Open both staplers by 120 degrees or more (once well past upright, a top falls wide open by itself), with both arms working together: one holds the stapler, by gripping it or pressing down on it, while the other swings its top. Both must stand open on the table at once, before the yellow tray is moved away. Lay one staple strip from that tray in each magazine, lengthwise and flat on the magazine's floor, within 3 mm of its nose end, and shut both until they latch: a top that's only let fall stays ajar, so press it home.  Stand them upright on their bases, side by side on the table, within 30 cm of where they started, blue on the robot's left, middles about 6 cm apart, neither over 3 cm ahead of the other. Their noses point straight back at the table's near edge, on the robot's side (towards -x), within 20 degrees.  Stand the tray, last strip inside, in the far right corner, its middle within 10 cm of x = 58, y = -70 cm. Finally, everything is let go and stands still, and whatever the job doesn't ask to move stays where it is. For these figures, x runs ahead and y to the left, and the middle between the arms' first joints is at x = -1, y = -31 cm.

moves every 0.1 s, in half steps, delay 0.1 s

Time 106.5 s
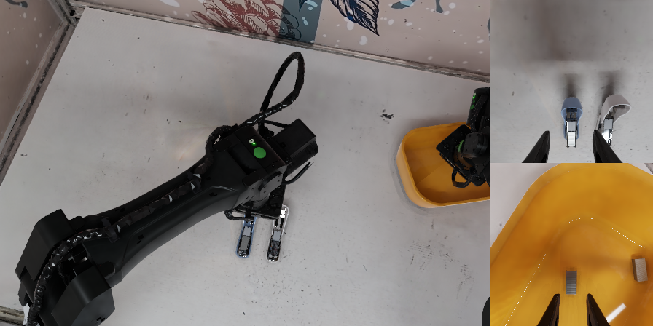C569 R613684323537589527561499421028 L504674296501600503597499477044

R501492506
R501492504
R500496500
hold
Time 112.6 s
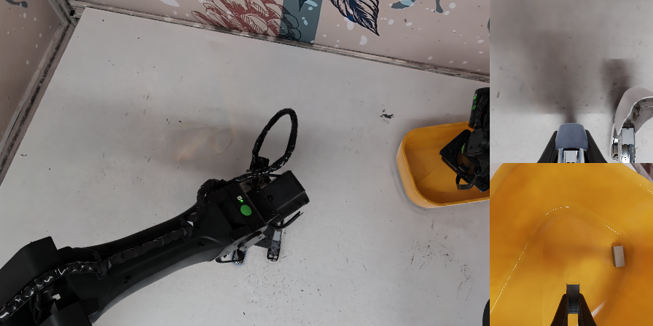C569 R613681318539590519559492420011 L502683290505597522597501474025

R476390522529500491500 L507482515530496487490
R456376512529500491500 L503482505542496486490
R456376512529500491500 L503480503538496487490
R443378503527500494500 L505480505540496487490
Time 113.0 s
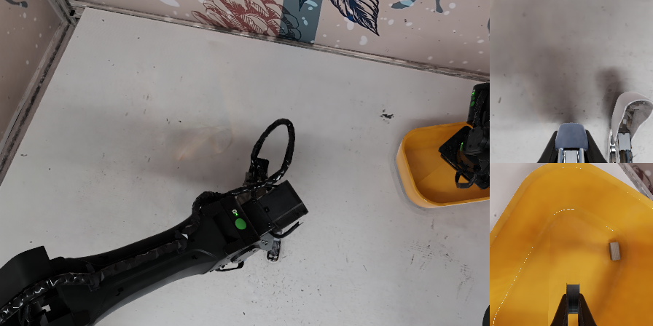C569 R609674318540589521560492420011 L503683290508593536597501475025

R439392491526502496500 L504480507542496485490
R443408484522504497500 L504480507540496485490
R457418493522502497500 L503480505546494484490
R481422506524502497500 L503480503549494483490
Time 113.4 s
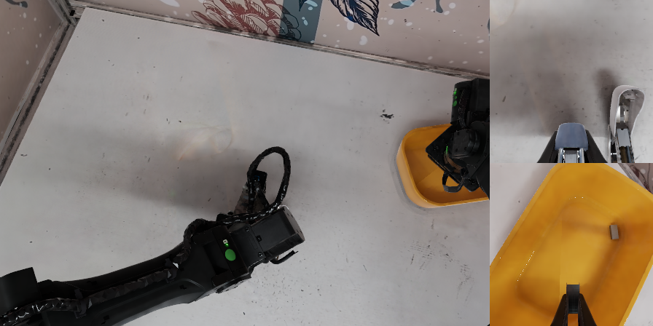C569 R601669315541589522560492421011 L502682290511587549597502474025

R496430511524504497500 L502482500557494479490
R501430512524504497500 L502482500559494479490
R501430512524504497500 L502482498558494477490
R499430513524502497500 L502484498556494477490
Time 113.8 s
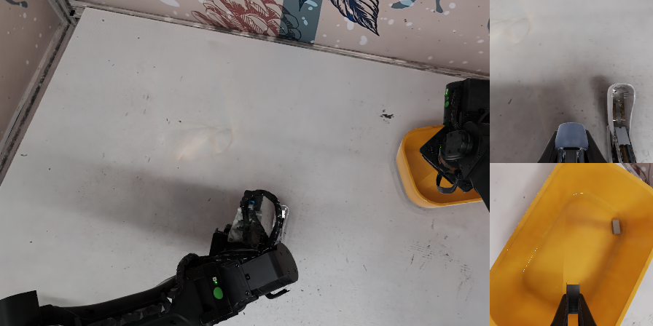C569 R599669314541588523560493420011 L502681288516570569597503475025

R501434512522502497500 L501486496554496478490
R501446514518500498500 L501486496555498479490
R501468512512500499500 L501488496557496479490
R500490510506500499500 L499488494557498479490
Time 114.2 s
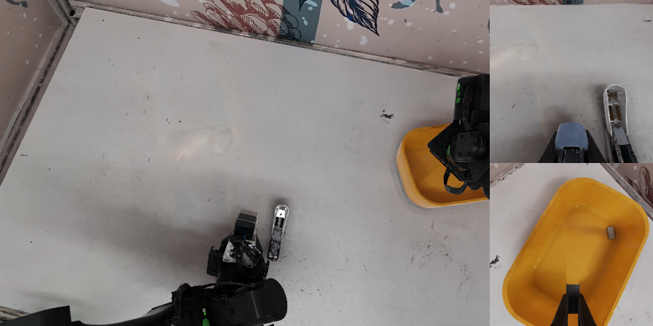C569 R599661315542586529559498419011 L502680286520548585597501476025

R500500508 L497488497539498483490
R501500506 L498488498522500489490
L498488500511500493514
L498490498507500494509
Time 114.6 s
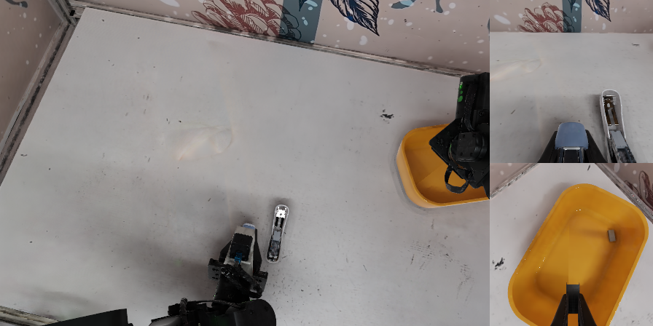C569 R599660316543585531559500419011 L502680286522530593597500476026

L496490501505498495505
L494490499505498495500
L496490501505498495500
L496490501503498495500
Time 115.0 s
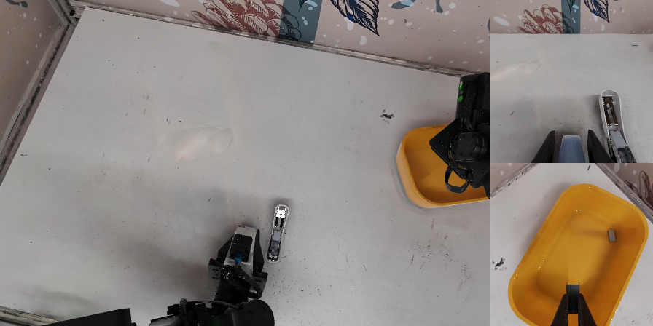C569 R599660316543585531559500419011 L502680286523529593597500476033

L498492500
L497488497486500503500
L497482495473500506500
L500474492459500509500
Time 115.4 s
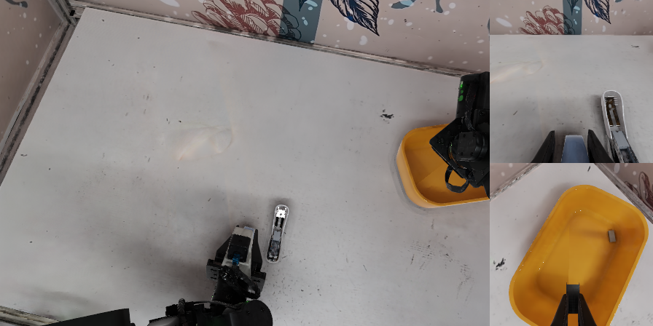C569 R599660316543585531559500419011 L501680285522530593597501477033

R500506500 L506470490450502507500
R500506498 L495486487443502513500
R500506498 L480502484439502522500
R500506498 L475524481451502519491
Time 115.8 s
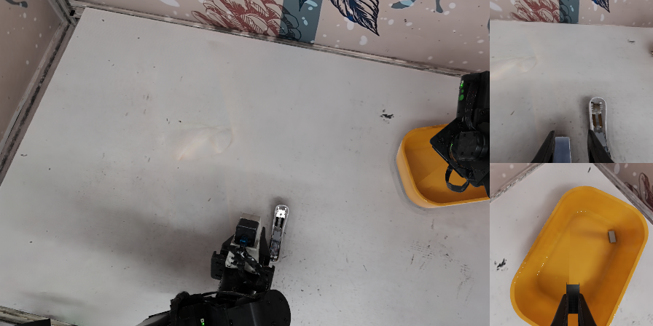C569 R599659316543585531559500419011 L504673285523547585597497476033

R500506498 L477534479462502515491
R472504486495492505500 L479538478476500510482
R445500473492486508500 L484528483483500506484
R421498460490478512500 L489524488488498503487
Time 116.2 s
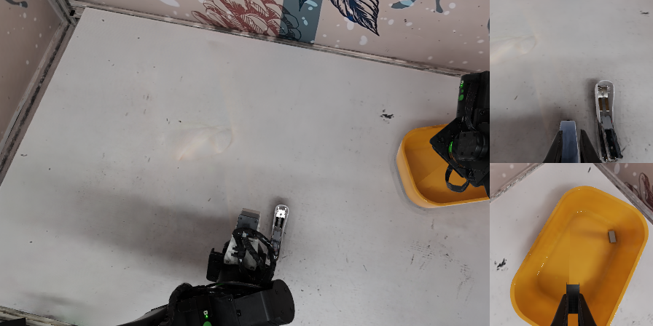C569 R599659316543585531559500419011 L502676283520560577597500475014

R404496446487474515500 L491526486490498502491
R400482438487472515500 L489530486490500502500
R405472441489474517500 L487534487491500504500
R406478439487474515500 L488536484491500504500
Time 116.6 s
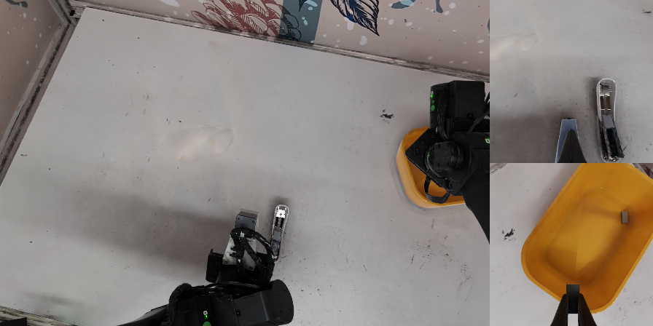C569 R586660312536588531568499426011 L502677282520561577597498477000

R405488433483472516500 L490538482491500506500
R407494431481472517500 L489540480491500506500
R406498429481472517500 L488534484491500506500
R408498428481474517500 L491524488493500504500
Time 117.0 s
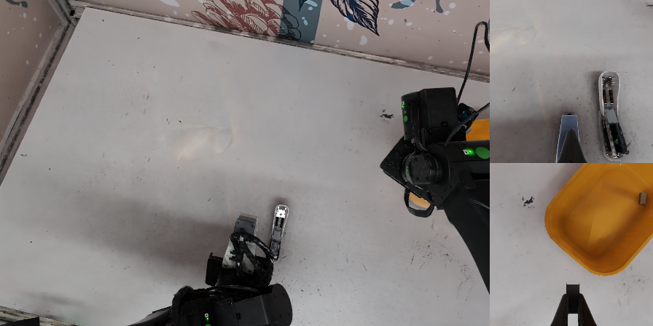C569 R571658306526592530577499437011 L501680281519561577597499477000

R410500428481474515500 L492518490492500502500
R410502428481474515500 L492518490493500504500
R412506428479474515500 L492518490493500504500
R416508427479476515500 L490518490493500504500
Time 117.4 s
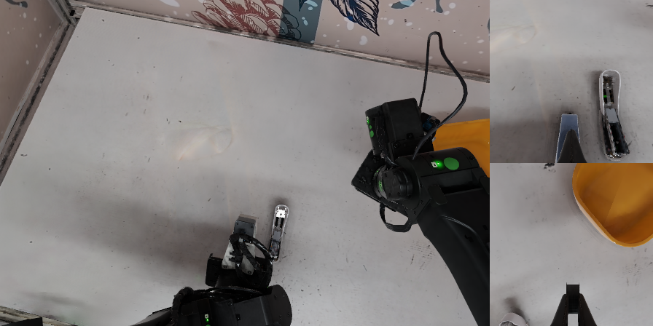C569 R557659299518595526585499447011 L502680281519561577597498477000

R416512427478476513500 L494496499493500506500
R417516424478476513500 L494472510493502506500
R417516424478476513500 L496452519493502506500
R418518426478478513500 L482448512497514503514
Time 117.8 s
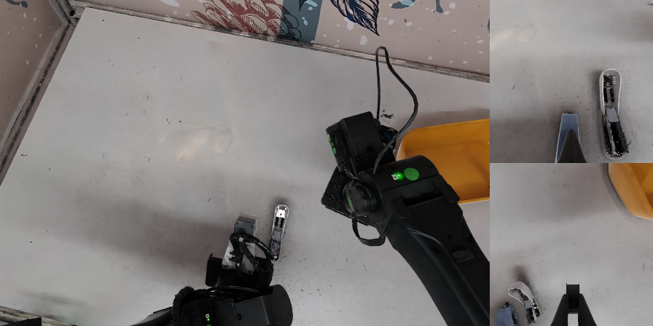C569 R545661294512597522590498457011 L501680281518563575597499477000

R420520426478478511500 L471444509502522500510
R422524425478478511500 L462446502505530497507
R424534425475480508500 L459452499507536494508
R426542426473480506500 L463452500508542492509
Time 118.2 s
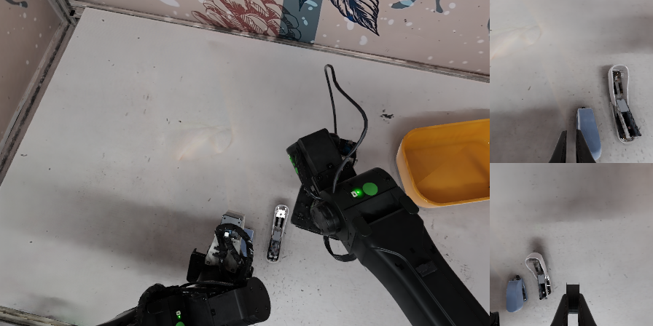C569 R532663288506598518595500469011 L494676280523566572595502468013

R438544434474484504500 L476452501510540490505
R446560442473486498500 L475444499511546487510
R454570449474488494500 L470442496513550487510
R462580457477490489500 L457440493514556489515
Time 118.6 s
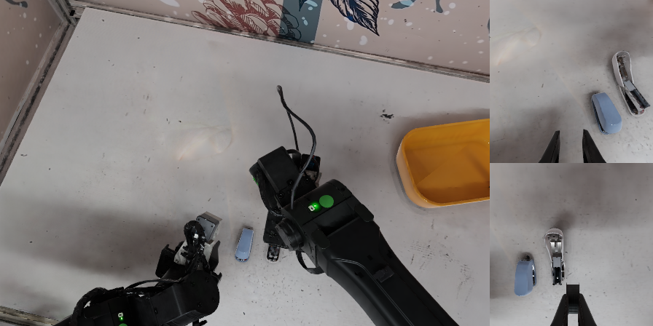C569 R521668282504599512598498479011 L484674279536566566587501451026

R470584466482492486500 L457438489516560488510
R485556477490496490500 L462444486514562491515
R498530482492500494500 L465458479511560495510
R507510484495502497500 L474470475510556500505
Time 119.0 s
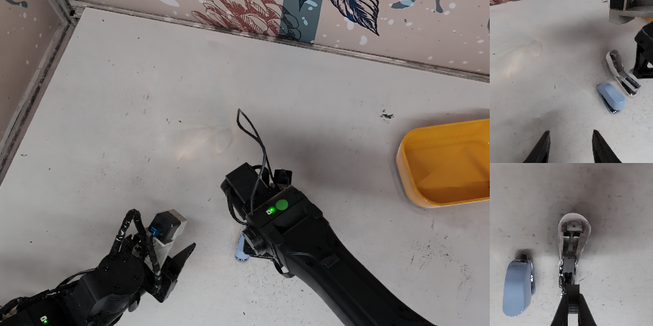C569 R515679279509599506599492485011 L472666280554560559574499433048

R510508481493502497500 L492480475508544500500
R510508479493502497500 L496482474508540498510
R511508477491502498500 L496478480507534496510
R509508477491502498500 L489474488509528494506
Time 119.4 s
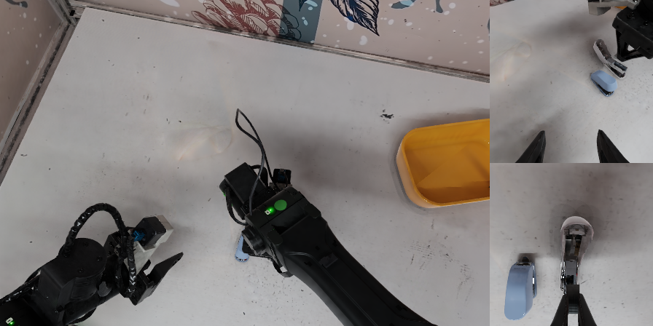C569 R515680279509599507598492485011 L468666277562561549563499422055

R508504482493502497500 L493468489511526493500
R505500487 L498468490511526493500
R502498489 L496468493511524493500
R501498494 L497462497512522491500
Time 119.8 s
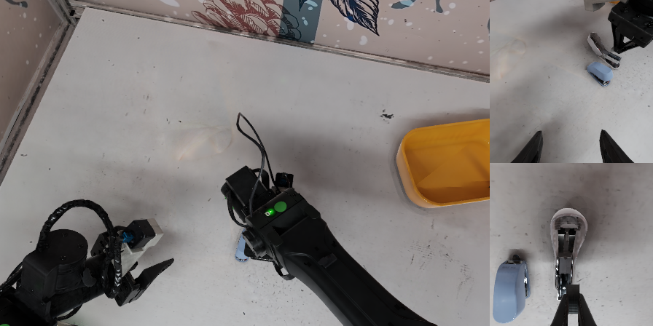C569 R517681277511599504598489484011 L465667275566562543556498417058

R499496496 L500458498514522491500
R498496498 L506456501516518490500
R498496498 L511454504516514490500
R498496500 L514452507516512490500
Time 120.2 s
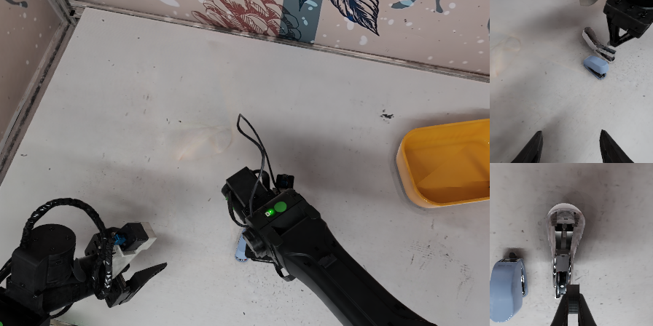C569 R517681277511599503598489484011 L463667274568562539552497414058

R498496500 L510452510516508490500
R498496500 L511452512516506490500
R498496500 L509452514516504490500
R498496502 L509458514515504493500
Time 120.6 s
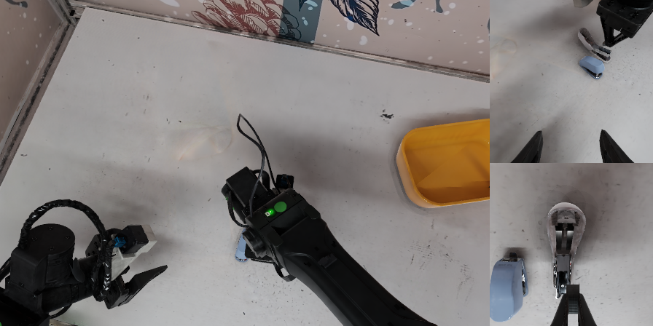C569 R517681277511599503598489484011 L464666273570561538549497413058

R498496500 L507470511511502495500
L504484507507502496500
L501494504
L501496504
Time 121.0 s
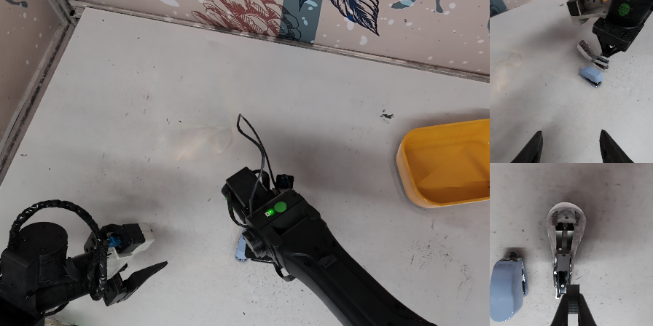C569 R517681277511599503598489484011 L464662275572557540548501412058

hold
hold
hold
hold
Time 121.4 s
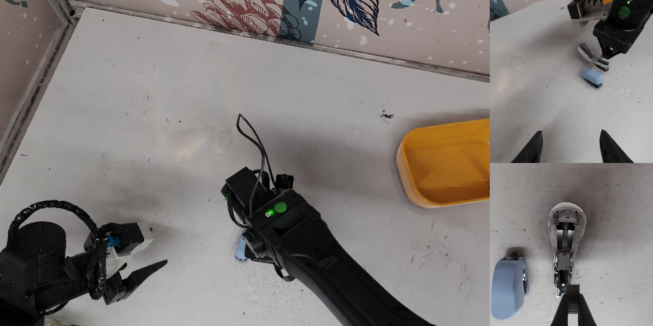C569 R517680277511599503598490484011 L465661275572556540548501412058

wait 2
R498508502496502501500
R497516503494504501500
R494524501494504501500
R495530503
R497530503
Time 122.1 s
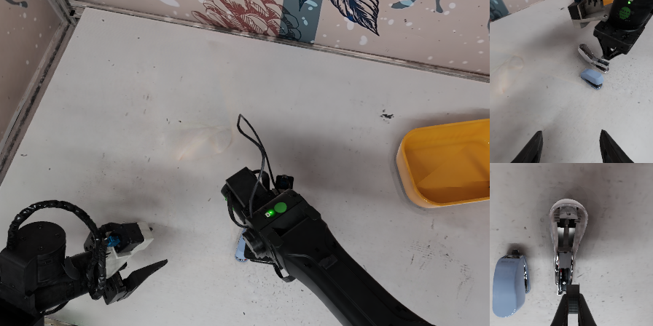C569 R516680276510599502598491483011 L465661275572556540548501412058

R499530504
R498530502
R500530502
R500530502
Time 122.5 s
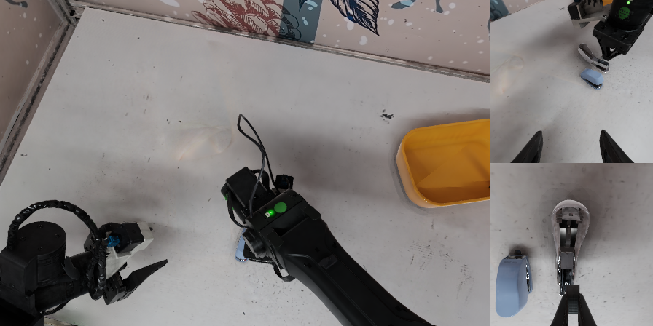C569 R516681277509600502598491483011 L465661275572556540548501412058

R500530502
R502526502
R500518502
R498508502
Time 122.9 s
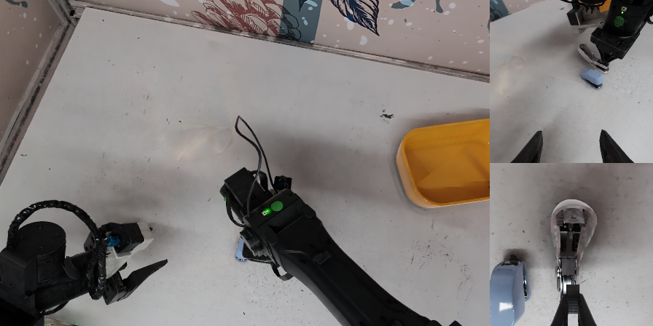C569 R516683277510599501598490483011 L465661275572556540548501412058

R496504501
R495500503
R495498503
R493498504
R491498504
R489498505
